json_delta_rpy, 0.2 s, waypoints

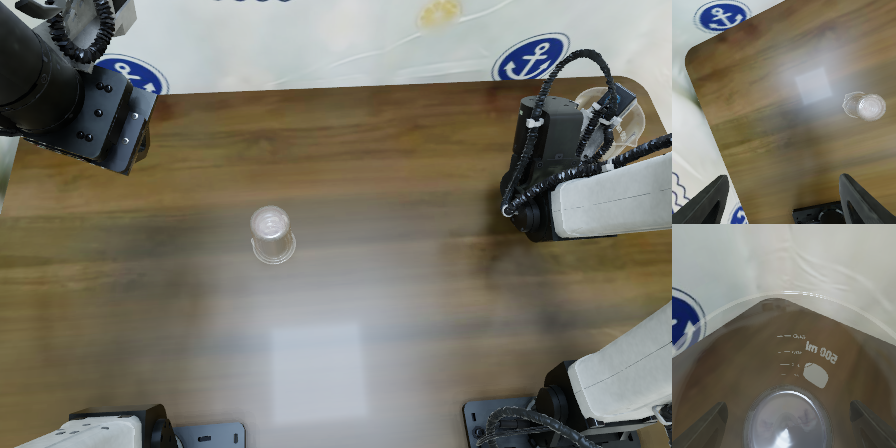R 356 -353 66, 55 -75 -37, -80 -60 2, 87. L 268 226 258, 34 2 -94, -33 -93 -14, 80. Camera -5 45 608, 43 -6 -90, -8 -100 3

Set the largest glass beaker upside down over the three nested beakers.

{"right": {"position": {"x": -26.5, "y": 9.7, "z": 0.3}, "rotation": {"roll": 9.3, "pitch": 10.8, "yaw": -0.1}, "grip": 0.81}}
